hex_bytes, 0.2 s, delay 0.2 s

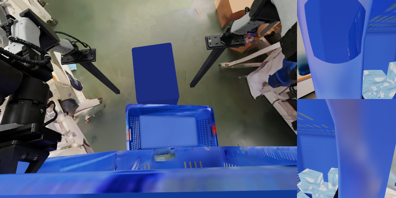R -208 204 -93, 23 -29 -93, -97 -4 -23, 10. L 257 202 -70, -11 -27 -96, -99 5 10, 10. Camera 1632, -7 98 21, 100 7 0

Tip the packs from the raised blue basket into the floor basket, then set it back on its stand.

7787EB83381B9037CEFFF7787ED83B7F18FA823FFF
